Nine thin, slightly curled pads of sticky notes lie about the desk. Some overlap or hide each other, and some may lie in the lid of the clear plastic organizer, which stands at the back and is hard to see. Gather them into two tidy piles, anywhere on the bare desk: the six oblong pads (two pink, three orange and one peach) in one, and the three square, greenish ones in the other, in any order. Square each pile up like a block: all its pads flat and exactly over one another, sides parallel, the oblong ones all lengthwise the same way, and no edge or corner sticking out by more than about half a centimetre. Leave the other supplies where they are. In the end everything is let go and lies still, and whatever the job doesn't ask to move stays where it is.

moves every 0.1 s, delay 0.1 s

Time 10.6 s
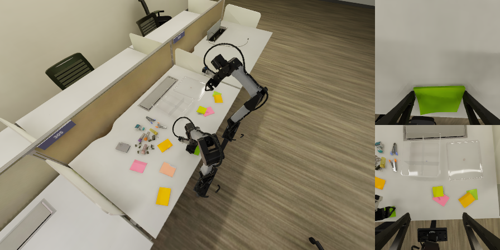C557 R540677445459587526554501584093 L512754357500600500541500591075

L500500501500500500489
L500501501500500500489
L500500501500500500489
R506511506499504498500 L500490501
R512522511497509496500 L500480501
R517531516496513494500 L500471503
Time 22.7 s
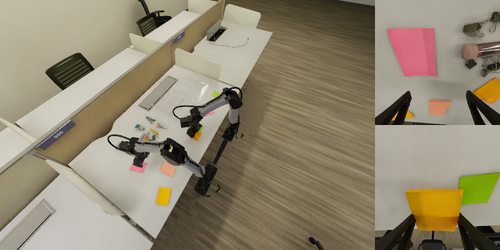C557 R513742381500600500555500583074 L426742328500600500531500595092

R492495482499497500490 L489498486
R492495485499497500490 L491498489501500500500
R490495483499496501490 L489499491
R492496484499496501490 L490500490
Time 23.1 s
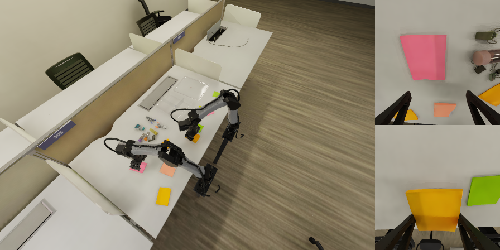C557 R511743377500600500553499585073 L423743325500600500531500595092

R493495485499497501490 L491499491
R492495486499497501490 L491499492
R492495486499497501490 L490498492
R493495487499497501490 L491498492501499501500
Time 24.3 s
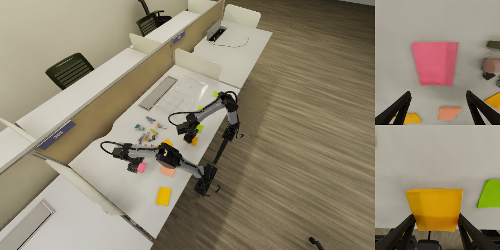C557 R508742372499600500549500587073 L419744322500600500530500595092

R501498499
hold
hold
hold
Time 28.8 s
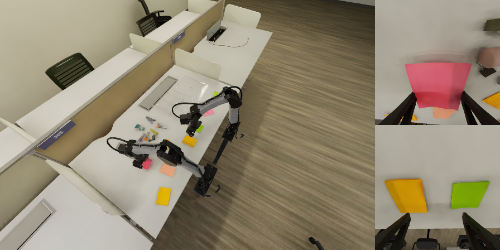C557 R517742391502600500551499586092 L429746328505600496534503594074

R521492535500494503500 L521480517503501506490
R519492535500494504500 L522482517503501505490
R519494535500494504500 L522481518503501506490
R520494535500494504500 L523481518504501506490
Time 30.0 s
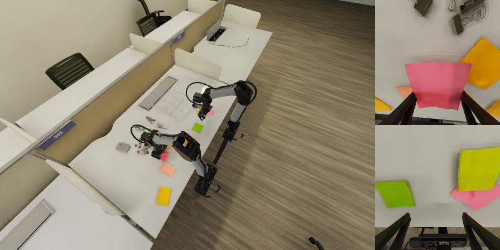C557 R539741428501600499551500586092 L457745343502600495540504591074

R521495535502492502500 L526485518504500503490
R521495535502492502500 L526486518504500503490
R521495537502492502500 L526486518504500503490
R520495538502492502500 L527486518504500502490
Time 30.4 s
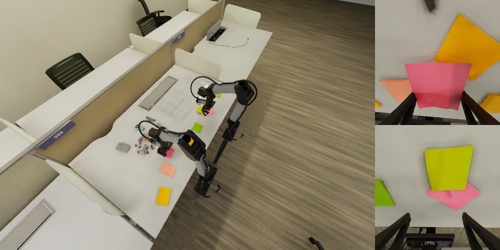C557 R547741440501600499551501586092 L466745348501600495543504590074

R518495539502492502500 L527486518504500502490
R516495541502492502500 L527487518505499502490
R515494541503492502500 L528487518505499502490
R516494542503492502500 L528487518505499502490
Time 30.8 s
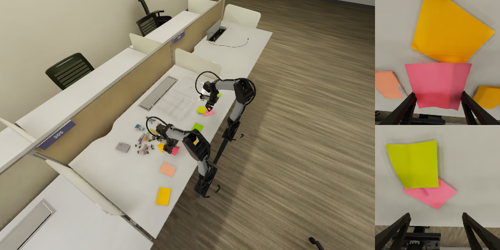C557 R555741452501600498550501587092 L476744353500600495545504589074

R516494542503492502500 L528487519504499501490
R517494543503493501500 L529488518504499501490
R517494542503493501500 L529488517504499501490
R518494542502493501500 L530488516504499500490
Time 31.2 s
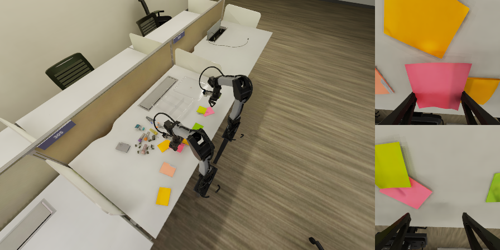C557 R561741463500600499549501587092 L484744358500600496547504588074

R519494541502493501500 L529487517504499500490
R520495540501494500500 L529488517504499500490
R520495538501494500500 L530489516504499500490
R520495537500494500500 L530489516504499500490
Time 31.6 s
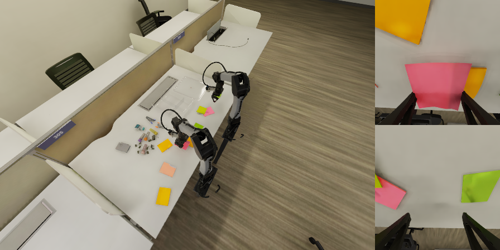C557 R570741478500600501547499588092 L495744364500600496549503587074

R514496524500494500500 L520488511504498500490
R512497521500495500500 L517488511504498500490
R511497518499495500500 L516488510504498500490
R511497523500496500500 L517488510504499500490
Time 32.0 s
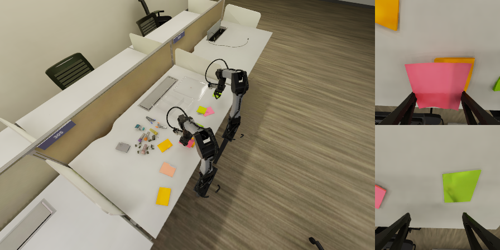C557 R574741486500600501545500589092 L502744367500600497549503587074

R509497517500497500500 L514488508504499500490
R507499512500497500500 L511488507504499500490
R505499510500496500500 L509488506504499500490
R505500512 L509488507504499499490
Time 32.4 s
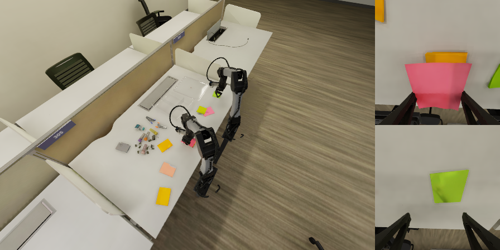C557 R577742491500600501544499590092 L506744369499600497549503587074

R505500511 L509488506504499499490
R504499510 L508488506503499499490
R504499510 L508488506503500500490
R504499510 L507488506503500500490
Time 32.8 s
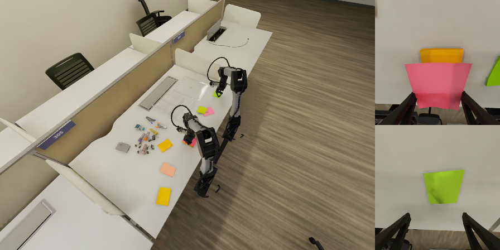C557 R579743494500600501544499590092 L508744370499600497549502587074

R504499510 L507488507503500500490
R502498507 L504488505503500500490
R501497505 L502488505503500500490
R500497503 L500488504503499500490
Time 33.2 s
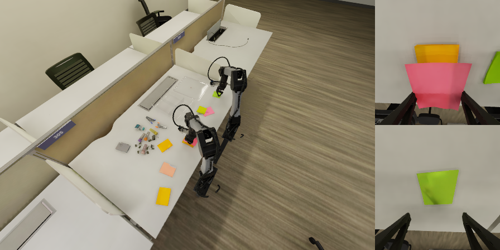C557 R580743496500600501544499590092 L510744370499600497550503587074

R500497502 L500488504503499500490
R500497502 L500488504503500500490
R500497502 L500488504503500500490
R500497502 L500488504503500500490
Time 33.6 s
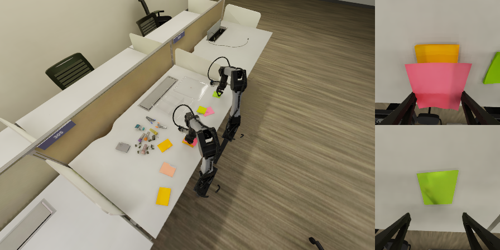C557 R580743496500600501543499590092 L510744371499600498549502587074

R500498501 L500489503503500499490
L500493501
L500498499
L500501499
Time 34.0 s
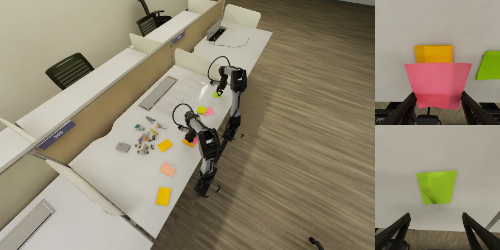C557 R580743496500600501542499591092 L510741372500600501549500587074

hold
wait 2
R497508502500497500500 L493508500
R496514503500495500500 L488514501499500501490
R495516503500494500500 L486516501
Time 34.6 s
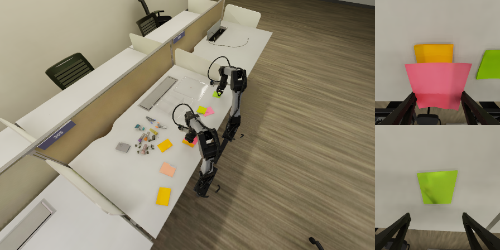C557 R580743496500600501541500591092 L510741372500600501549499587074

R495517503501495500500 L489521500
R495516501501496500500 L492522499
R496517500500497500500 L494522498
R496517498 L496522497
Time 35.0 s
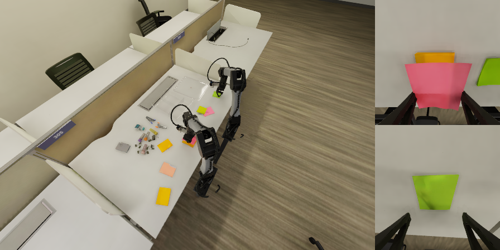C557 R580747498500600501538499592092 L507744373500600502549498587074

R496516498 L497521496497500501490
R497515497 L497521496497500500490
R497514497 L498521495497500500490
R497514496 L498520495497500500490
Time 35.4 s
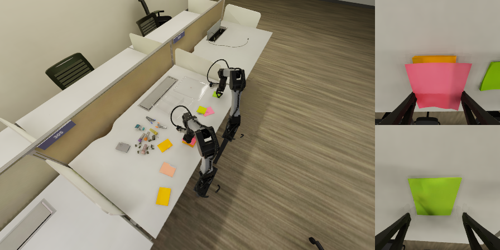C557 R580751498500600501538499593092 L507747373500600502549498587074

R497512496 L498518494497500500490
R497509496 L498515495497500501490
R496507497 L498513494497500500490
R497506496 L499513494497500500490
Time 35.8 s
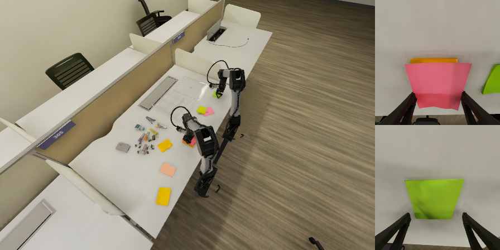C557 R580752498500600501538499593092 L507748374500600503549498587074

R497506495 L499513493496500500490
R497505496 L499513493496500500490
R497503498 L499510494497500500490
R498501500 L498506496
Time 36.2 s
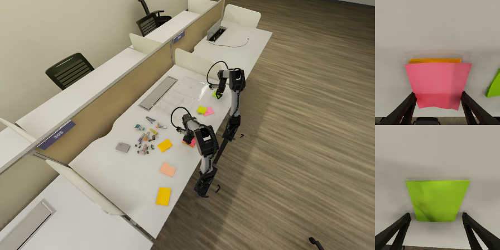C557 R580753497500600500537500593092 L507750373500600501549499587074

R498501500 L498502499
R498501500
R498501500
R498501500
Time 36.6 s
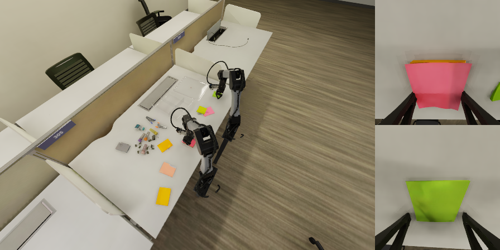C557 R580753497500600500537500593092 L506751372500600500549500587074

R498501500
R498501500
R498501500
R498501500
R498501500
R498501500501499500466 L500500499499500500520
R498501500501499500466 L500500499499500500520
R499501500500500500480 L500500499499500500515
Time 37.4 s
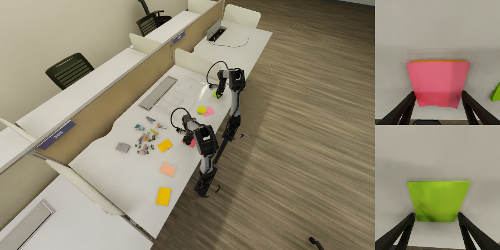C557 R579753497500600500536500593070 L506751372499600500549500587092

R500501499500500500489
R500501499500500500489
R500501499500500500489
R502486499 L501491501
R503472499499502500490 L501483502501501500500
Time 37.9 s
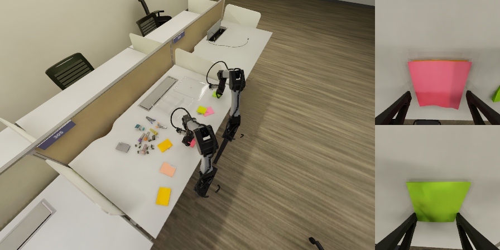C557 R579753497500600500536500593070 L506751371500600499549501587092

R498463492 L500476503
R494456485 L499470505503499501500
R488459474502503501490 L496469504503495501500
R484465466502503501490 L493469503504491501500
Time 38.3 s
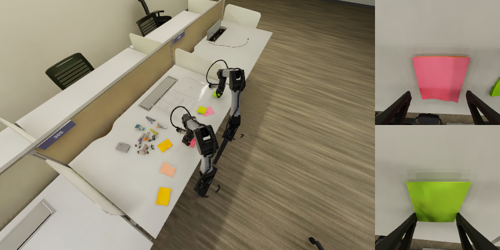C557 R578749495500600499536501593070 L506748371500600497549503587092

R483476459501504501490 L488474502504487501500
R483483459500505501490 L484478501503484501500
R483486461501506501490 L482481501503483501500
R482486466503506501490 L481483502503483501500
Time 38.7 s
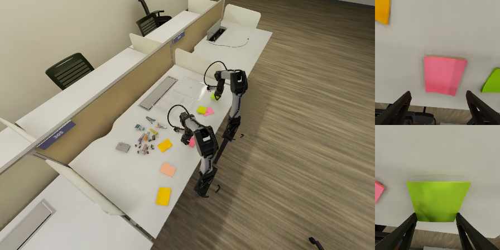C557 R572745481501600497535503594070 L503743371500600497540502592092

R481485468504506502490 L481486502503483501500
R481486469505506502490 L481489502503483501500
R481486468504507502490 L481492502502483501500
R481487468504507502490 L480494502502484500500
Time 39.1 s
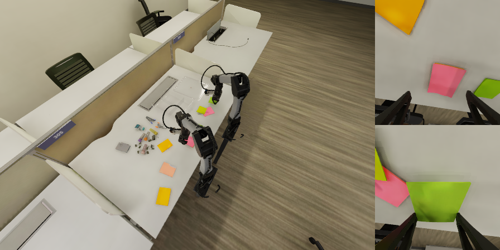C557 R565744466501600497536502593070 L496740371500600499523501597092

R480488468504507502490 L480496502501484500500
R481489467503507502490 L480496502501483500500
R481489467503507502490 L481495502502483500500
R481489467503508502490 L480495502502483500500
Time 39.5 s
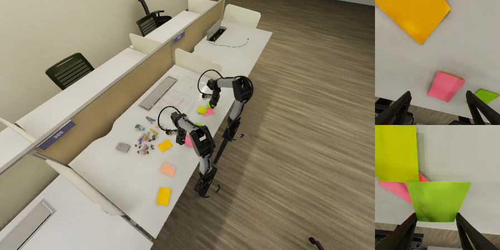C557 R559744454502600498537501593070 L490740370500600498508502600092

R481489467503508503490 L480495502502483500500
R481489467503508503490 L480496502502483500500
R481490467502508503490 L481496502502483500500
R481490466502509503490 L481496502501483500500
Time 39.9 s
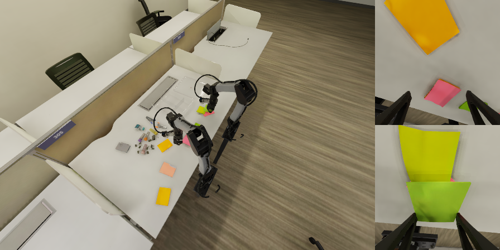C557 R552743442501600499538500593070 L484740370500600499493501600092

R481491465501509502490 L481496502501483500500
R481491464501509502490 L480497502502483500500
R482490465501509502490 L481497501501483500500
R483491464501510502490 L480497501501483500500
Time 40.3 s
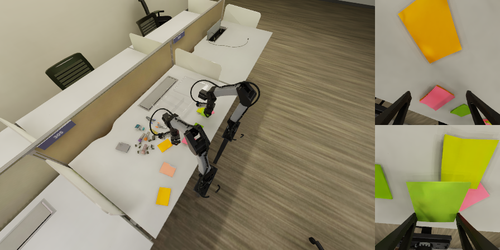C557 R545743429501600500538500592070 L478740369500600499478501598092

R483490464500510502490 L480498502502483500500
R483491464500510502490 L481498501502483500500
R483491464500510502490 L481500501501483500500
R482491465500510502490 L481500502501483500500
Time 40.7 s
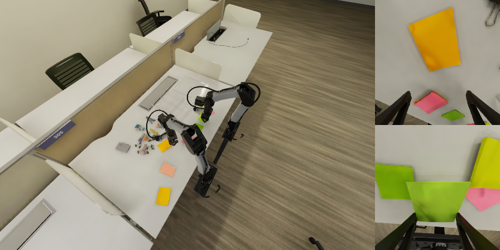C557 R540743418501600500540500592070 L472740369500600499465501594092

R482490468500510502490 L482502503501484500500
R482490473500510502490 L485502501501486500500
R481489479500509503490 L488502501502487500500
R485489488500508503490 L492500502502491500500
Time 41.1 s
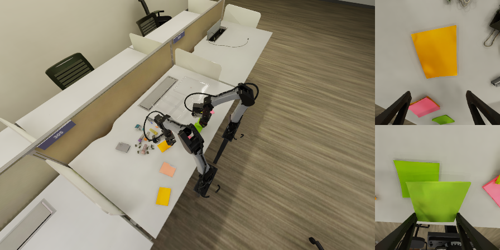C557 R536743406502600500543499590070 L467742368501600498452502588092

R486489491500507503490 L492499504502492501500
R486489492500506503490 L492500505502493501500
R485489491501505503490 L491500505502493501500
R486489492501505503490 L491500504502493501500
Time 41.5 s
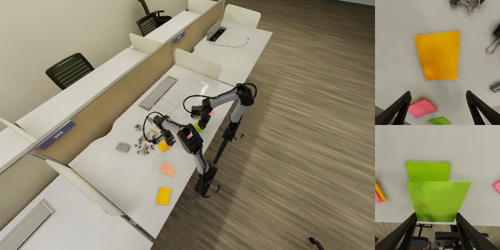C557 R534743402502600499545500589070 L466743368501600498448503585092

R487489493500505503490 L491499504503493501500
R488489494500504503490 L491499505503494502500
R488489494500504503490 L491499505503494502500
R488489494500503503490 L492499506502495501500
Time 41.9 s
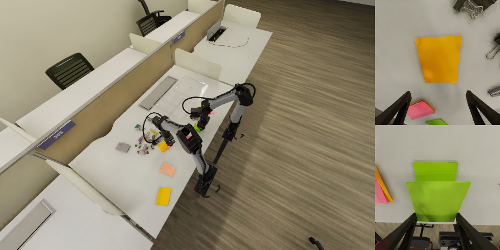C557 R533743399502600499547500588070 L465744368501600498444502583092

R489489496500503503490 L493499505502495501500
R490489499500503503490 L494498505502496501500
R491489501500503503490 L496497504502497501500
R491489501500503503490 L496497504502497501500
